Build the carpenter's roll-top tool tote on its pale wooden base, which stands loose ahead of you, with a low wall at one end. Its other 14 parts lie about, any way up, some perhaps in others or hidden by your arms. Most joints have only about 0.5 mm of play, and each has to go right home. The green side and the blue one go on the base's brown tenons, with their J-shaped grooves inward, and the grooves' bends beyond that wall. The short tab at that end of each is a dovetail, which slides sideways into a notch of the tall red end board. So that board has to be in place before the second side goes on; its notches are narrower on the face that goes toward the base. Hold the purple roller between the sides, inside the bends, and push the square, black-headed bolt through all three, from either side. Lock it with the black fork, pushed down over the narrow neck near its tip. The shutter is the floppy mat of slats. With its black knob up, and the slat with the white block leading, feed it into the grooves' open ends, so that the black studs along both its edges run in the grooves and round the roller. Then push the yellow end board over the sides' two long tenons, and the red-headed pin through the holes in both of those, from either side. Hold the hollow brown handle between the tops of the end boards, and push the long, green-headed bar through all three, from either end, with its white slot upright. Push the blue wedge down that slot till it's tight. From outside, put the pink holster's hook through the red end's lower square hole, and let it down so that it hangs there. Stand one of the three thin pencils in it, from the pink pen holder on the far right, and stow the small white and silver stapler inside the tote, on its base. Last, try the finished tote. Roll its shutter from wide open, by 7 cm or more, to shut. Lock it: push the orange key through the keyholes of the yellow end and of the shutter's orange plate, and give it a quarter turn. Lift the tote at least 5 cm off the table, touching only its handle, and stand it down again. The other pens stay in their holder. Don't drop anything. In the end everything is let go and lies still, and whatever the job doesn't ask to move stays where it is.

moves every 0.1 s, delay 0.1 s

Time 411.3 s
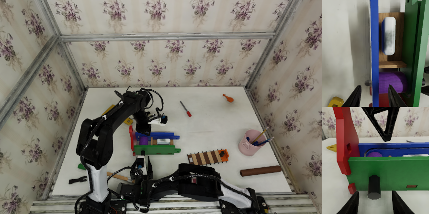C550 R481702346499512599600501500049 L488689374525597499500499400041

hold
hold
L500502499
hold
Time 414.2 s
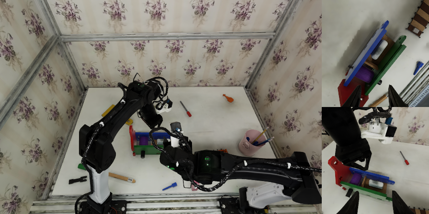C550 R516650346474543586596501529049 L496668368520598503563489423041

R533528495486487491500 L497487487498482502500
R532531495487487492500 L496487487498482502500
R530531495488488493500 L495488487499482502500
R529532495489488494500 L494489486499482502500
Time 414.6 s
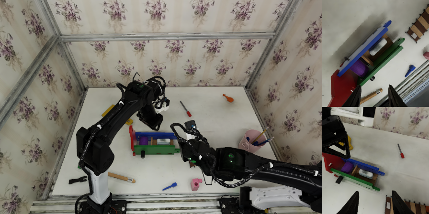C550 R529655345470552580593499536049 L495665365519598503574488434041

R528532495489488495500 L493492485498482502500
R528532495490489496500 L492495484497482502500
R526531494490489496500 L491497485496482503500
R525531494491488496500 L490498485496482503500
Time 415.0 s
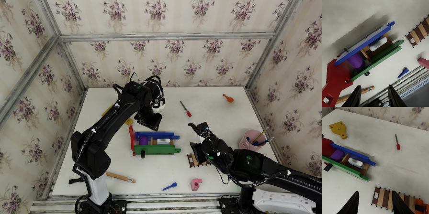C550 R544664345467559574591499541049 L493662362518598506586487451041

R525531494491488496500 L489498485497481503500
R523529494491488497500 L489498484497482503500
R522528493491488497500 L486498484497480503500
R523528493492487498500 L484498483497478503500
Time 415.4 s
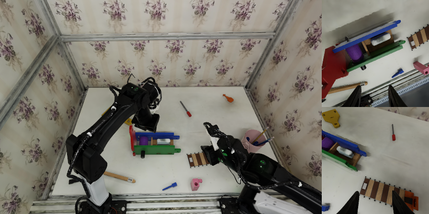C550 R554670346467563570590499544049 L491661358517598506593486466041

R512522493493488498500 L487500486497483503500
R510519492493488499500 L484500486497481503500
R508514492494487500500 L481501486497479503500
R507513494494490501500 L477504483496476504500
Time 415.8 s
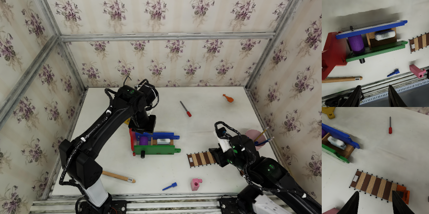C550 R564675345466566567588498547049 L488661354516599506598485484041

R499510494495490501500 L474503483497474503500
R488506493496489501500 L471503484497472503500
R489505495496492502500 L470504484497472504500
R491505497496494502500 L469506484497472504500
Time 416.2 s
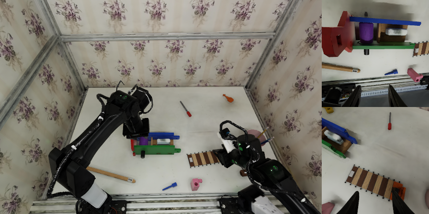C550 R567677345465568565587498550049 L480661348513599506598486513041

R492504498497495502500 L469508483496472504500
R493504498497496502500 L466510483496472504500
R496502499498498502500 L466509484497473504500
R498501500 L464511484497473504500
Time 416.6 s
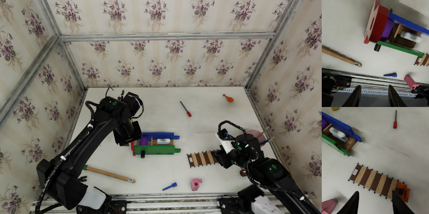C550 R565678344461569561584500554049 L472663344511599506592488537041

L464511484497473504500
L462513484496473504500
R501500502 L462514484496474504500
R501499502 L460515483496474504500
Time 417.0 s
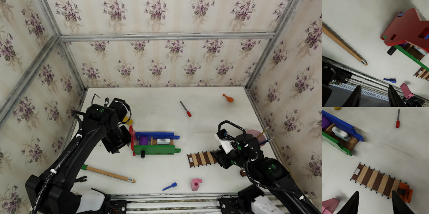C550 R564678343460569560584502555049 L460667338509599505576490565041

R501499502 L460516483497475504500
R500499501 L459517484497475504500
R500499501 L459518484497476504500
L458519485496477504500
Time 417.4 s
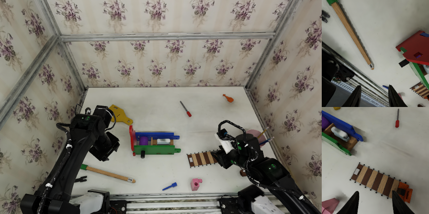C550 R565678344460569560584502554049 L447671333507600505554493584041

L458520486496478504500
L470514490497486503500
L471515490497488503500
L468517489497487503500
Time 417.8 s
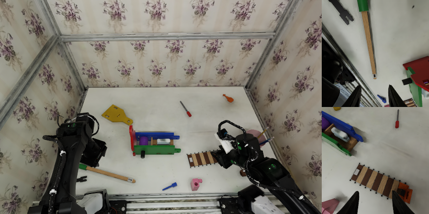C550 R564678344460569560584502554049 L437676330505600504534495594041

L471516490497489503500
L470517489497489503500
L467518490497488504500
L471517491497489503500
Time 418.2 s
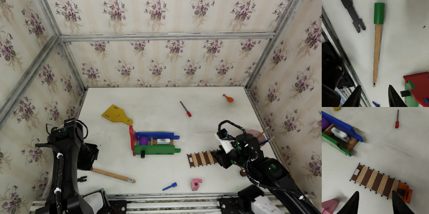C550 R565678344460569560584502554049 L427681326504600504513496599041

L469520491496489503500
L467522492496489503500
L470522491496489502500
L473521493496491503500
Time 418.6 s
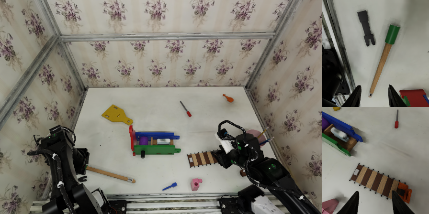C550 R565678344460569561584501554049 L418687324503600502495498600041

L477519495497492503500
L478519495496492502500
L481518494496493502500
L487513495496496502500
